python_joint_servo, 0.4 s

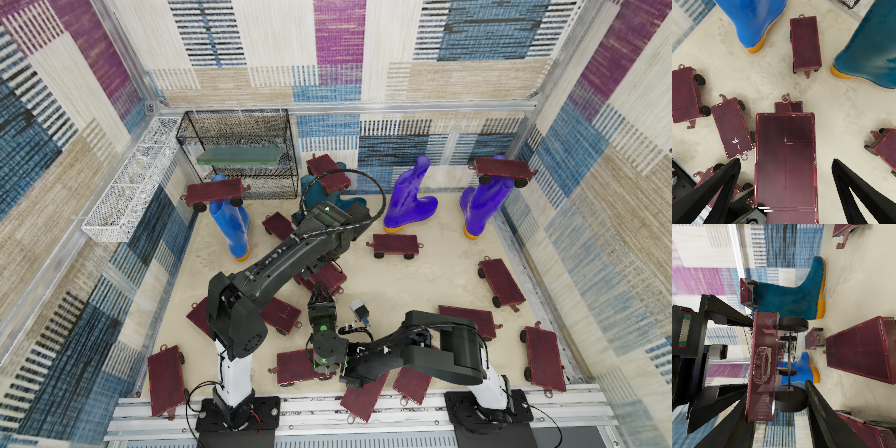R joints 78 122 59 66 73 86, 252 100 156, 100 8 0, 0 -1 -100, 45. L joints -44 110 110 -87 -30 -83, 324 116 205, 36 33 -87, 64 -76 -2, 93. Camera -114 57 879, 63 0 -78, -2 -100 -2
right.servo_j([1.358, 2.130, 1.034, 1.156, 1.275, 1.504])
right.gripper.move(0.045)
left.servo_j([-0.765, 1.917, 1.915, -1.523, -0.525, -1.444])
left.gripper.move(0.093)

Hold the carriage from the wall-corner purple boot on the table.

right.gripper.move(0.028)
left.servo_j([-0.751, 1.896, 1.764, -1.382, -0.497, -1.429])
